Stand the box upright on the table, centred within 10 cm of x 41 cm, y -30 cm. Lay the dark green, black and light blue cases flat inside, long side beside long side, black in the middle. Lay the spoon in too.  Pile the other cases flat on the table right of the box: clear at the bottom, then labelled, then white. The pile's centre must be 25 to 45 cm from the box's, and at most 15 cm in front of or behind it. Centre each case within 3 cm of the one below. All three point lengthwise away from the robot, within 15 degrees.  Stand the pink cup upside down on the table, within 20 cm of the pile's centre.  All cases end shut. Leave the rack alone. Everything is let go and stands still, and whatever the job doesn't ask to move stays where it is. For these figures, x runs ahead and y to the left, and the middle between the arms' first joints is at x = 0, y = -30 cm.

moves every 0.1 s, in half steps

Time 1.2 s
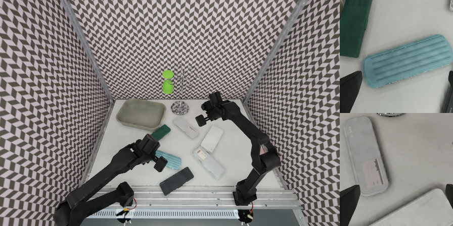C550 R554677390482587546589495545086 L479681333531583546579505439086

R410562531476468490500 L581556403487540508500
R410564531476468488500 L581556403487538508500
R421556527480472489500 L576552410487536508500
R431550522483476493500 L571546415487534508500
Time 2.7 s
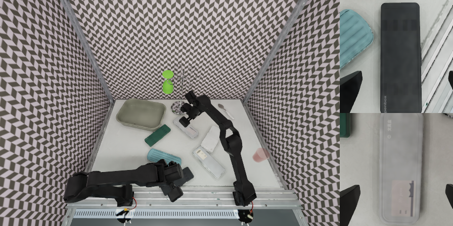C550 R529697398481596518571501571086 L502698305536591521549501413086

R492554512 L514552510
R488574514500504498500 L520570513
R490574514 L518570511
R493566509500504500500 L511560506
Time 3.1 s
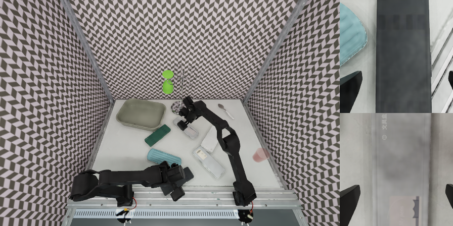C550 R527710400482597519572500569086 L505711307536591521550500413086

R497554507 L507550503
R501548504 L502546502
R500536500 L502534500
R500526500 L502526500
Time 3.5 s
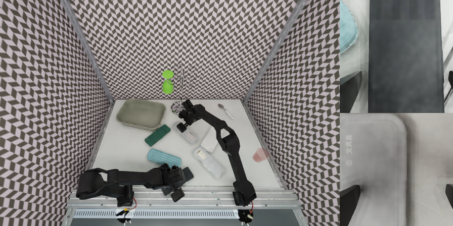C550 R526716401480596520573501569086 L506719307536591521550500413086

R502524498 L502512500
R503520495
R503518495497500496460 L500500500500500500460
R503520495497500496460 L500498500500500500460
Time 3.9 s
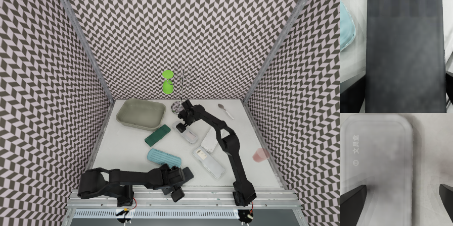C550 R525716401478595521572501569073 L506720307536591521549500413072

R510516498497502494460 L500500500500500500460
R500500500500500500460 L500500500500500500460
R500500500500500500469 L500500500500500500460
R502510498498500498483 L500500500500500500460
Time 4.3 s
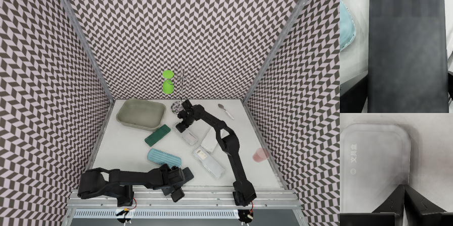C550 R524716400477595520572502570000 L506720307536591521549500413068

R504508499
R502508498
R502506498
R504492497 L500496500
R501480496 L500492500
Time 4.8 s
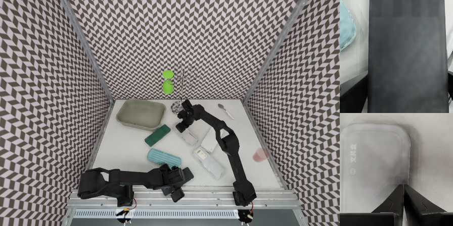C550 R524715400478596519572502570000 L505720307536591521549501413068

R500470490500500500540 L502480500
R500462486500502500540 L502470500
R501462480500502498540 L502460500
R502464475500504498540 L500454500
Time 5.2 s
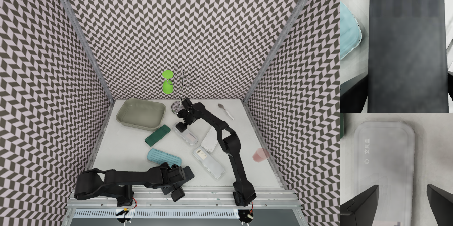C550 R524709397480596518572502569053 L506714307536591521549501413068

R502464475502504498538 L502450500
R500466474500504498526 L500452500
R502466473500502498505 L502458500
R502466475 L500466502
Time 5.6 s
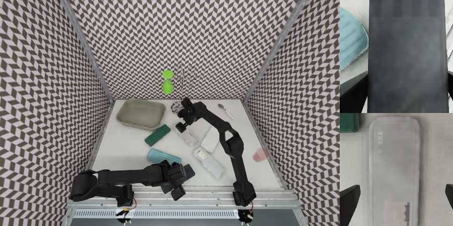C550 R524703391482597518573501568086 L506705307536591521549501413068

R502466477500504500500 L502476500
R500468478 L500482500
R502478486 L500490500
R502484489502502498500 L500496500
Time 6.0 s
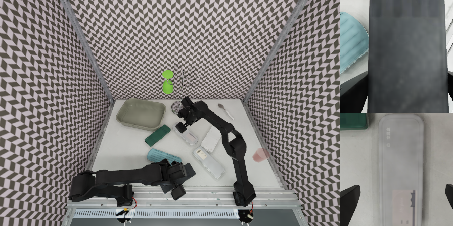C550 R524698388482597518575501567086 L506703307536591521549501413068

R501492496 L502500500
R502494500
hold
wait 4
R498518500
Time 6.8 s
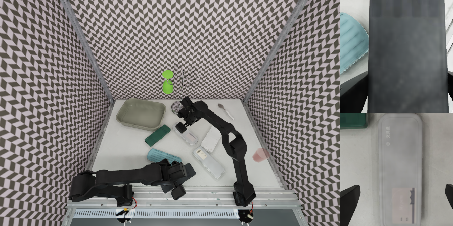C550 R524697387483597519575500566086 L506703307536591521549501413068

R498538502
R498566502500500502500
R499584504
R500580502
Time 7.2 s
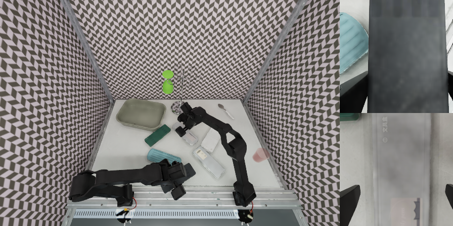C550 R524710388483597519575500566086 L506703307536591521549501413068

R500566502
R500546502
R500536500
R498516500
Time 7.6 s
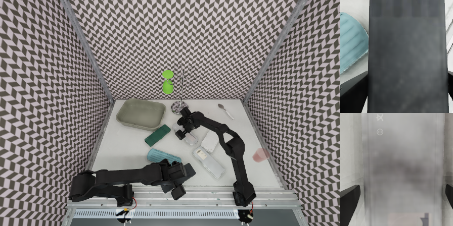C550 R524718388483597519575500566086 L506703307536591521549501413068

R500506500
R500502500502500500460
R500502500502500500460
R500500500500500500460
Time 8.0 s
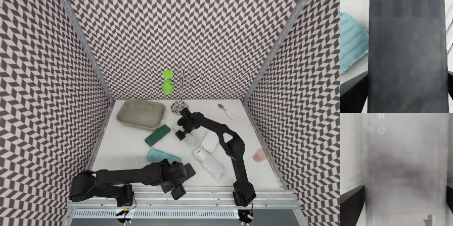C550 R524719388482596520575500566073 L506703307536591521549501413068

R500502500500500500460
R500500502500500500460
R500500500500500500460
R500486500
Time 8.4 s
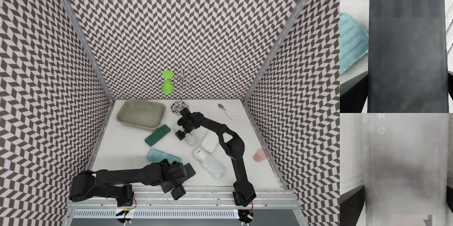C550 R524719388482596520575500566073 L506703307536591521549501413068

R500474498
R500450500
R502432500
R502440500
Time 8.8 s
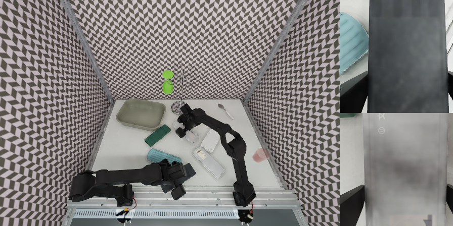C550 R524710388482596520575500566073 L506703307536591521549501413068

R500456500
R500480500
R500492500
hold
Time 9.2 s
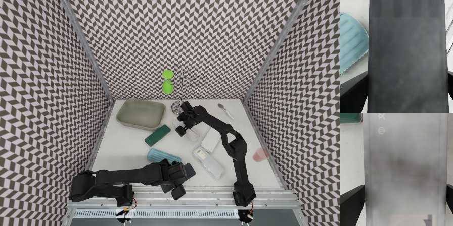C550 R524706387482596520575500566073 L506703307536591521549501413068

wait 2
R510498500500502500490 L490498516500498500490
R518500499500504500490 L481498534500494500490
R539502493500510500490 L465496569502488500490
R553504489500512500490 L451494593502482500490
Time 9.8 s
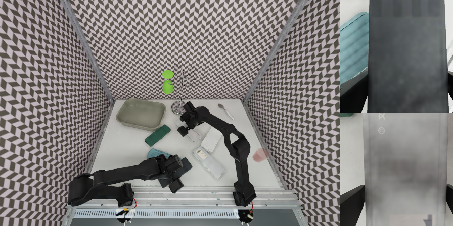C550 R528706387483596520577500564073 L502702314536591523554500416068

R575504487500518500490 L440494614500478500490
R587502487500520500490 L437494620500476500490
R595504486500522500490 L436492624500476500490
R597504486500524500490 L436492624502476500490
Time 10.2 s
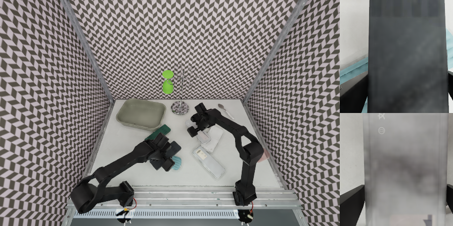C550 R547706384486596522586500551073 L488701341530591529569501427068

R599504483500524500490 L436492626502476500490
R597502484500524500490 L436494626500476500490
R599502485500522500490 L436492626500476500490
R597504484500522500490 L434492625502476500490
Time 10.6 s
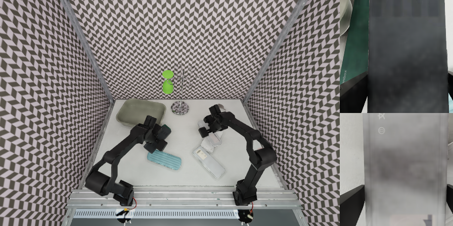C550 R567707381490596524593500536073 L476700366525590534580501440068

R597504484500522500490 L436492626502476500490
R597504484500522500490 L436494626500476500490
R597504484500522500490 L436492626502476500490
R599504483500524500490 L434494625502476500490
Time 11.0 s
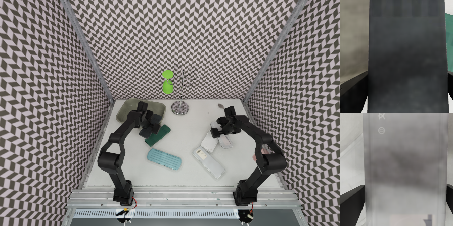C550 R586707378494596526598500521073 L463699391519590539589501454068

R597504484500524500490 L434494627500476500490
R595504484500522500490 L434494627500476500490
R585504486500518500490 L440494615502478500490
R575504487500516500490 L445498605500480500490
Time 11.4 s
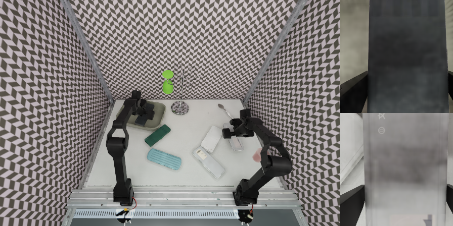C550 R605708375498597526600500506073 L450699416513590541595501469068

R553510491500512500490 L462514573500486500490
R537516494500510500490 L477530546500490500490
R520528499 L492552524
R510538500 L496562513
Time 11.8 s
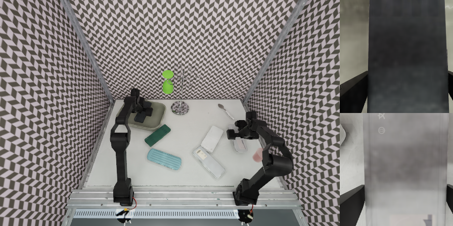C550 R611712374500596526600500500073 L446706424510590542597501475068

R504540499 L501560504
R500536500 L500552502
R500528500 L500540502
R500522500 L500534502
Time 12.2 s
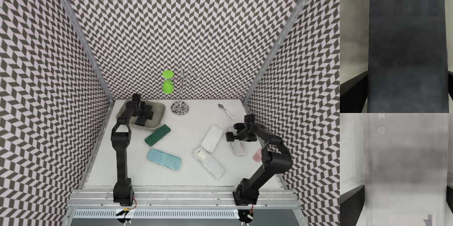C550 R612718373500596526600500500073 L446715424510590542597501475068

R500510500500500500514 L500520500500500500514
R500504500500500500513 L500508500500500500510
R500502500500500500512 L500500500500500500509
hold
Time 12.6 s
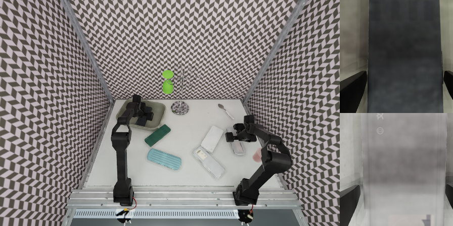C550 R612719374500596527600500500085 L446718424510590542597501475076

hold
hold
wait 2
R500492500 L502482500
R500482502 L502464498
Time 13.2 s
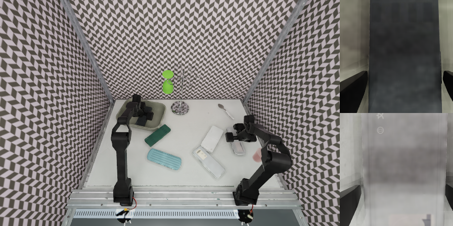C550 R611719374500597526600500500084 L446715424510590542597501475075

R498466498 L502434498
R495454497 L499416496
R484458490500494500500 L511430482498492498500
R475468482500490500500 L523452468495484497500
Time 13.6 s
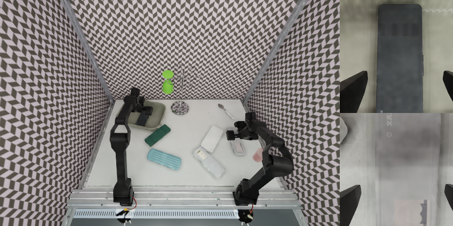C550 R609711372499596526600500503084 L448701422509590542598500478075

R456478469500486500500 L551484439487470496500
R445482461500480500500 L567498418483458495500
R431482453500476500500 L580506399481448493500
R425480450500474500500 L584506395479444493500
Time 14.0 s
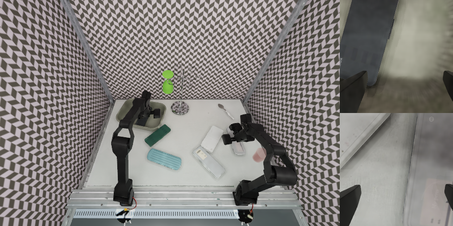C550 R600708366496596526599500515084 L459700408502594534600497503075

R422480446500474500500 L581504391483444495500
R424480446500474500500 L581502389485444494500
R424480446500474500500 L576502386491444495511
R424480446500474500500 L574500384494442499511
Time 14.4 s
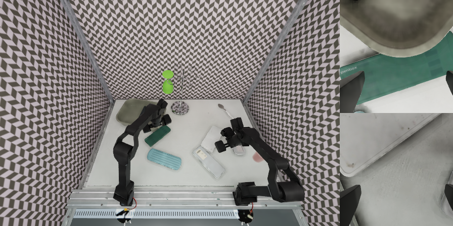C550 R584703355491596525594500533084 L475699386493597523591497541081

R424478448500474500500 L565498380500442502505
R424480446498474500500 L563496378505442505500
R426480447500474500500 L558494377510442509500
R429480449500476500500 L552492376512442510500
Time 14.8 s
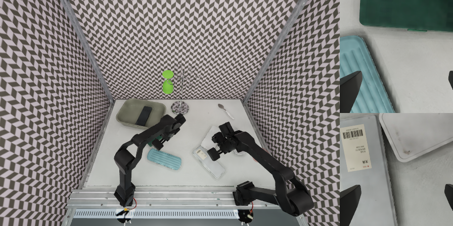C550 R566699343486596522586501552084 L490698359478595521564498577086

R440484457500480500500 L547492381514446512500
R450486466500482500500 L542494387514448512500
R468490477500488500500 L531494420510462509500
R477492484500492500500 L519496446507474505500
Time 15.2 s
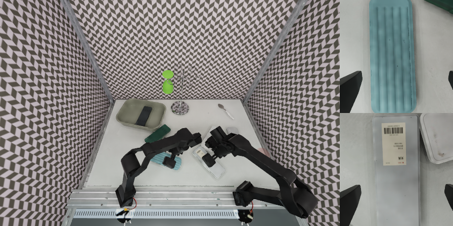C550 R558697337483597520579501561084 L497696340464591520538495593086

R489494494 L508498476503490504500
R496498499 L503500493
hold
hold
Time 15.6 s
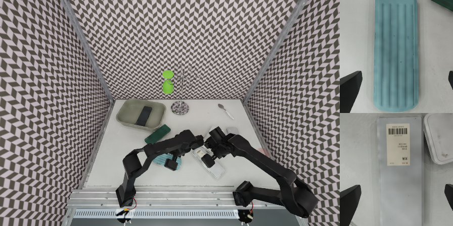C550 R556696336483597520579501562084 L498696338463591520534494594086

hold
hold
R500514500 L494514501498500502500
R502530500 L488528504
R502556500500498498500 L473554507495500509500
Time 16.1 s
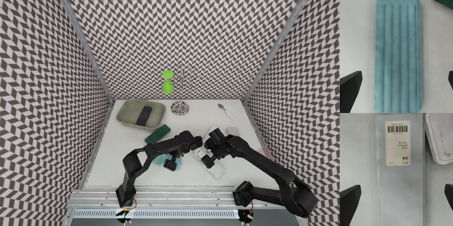C550 R557700336483597520579501562084 L496700338461590518534496594086

R502572500 L467572510494500511500
R502570500 L471572507493500509500
R500560500 L481562505495500507500
R500550500 L492554503
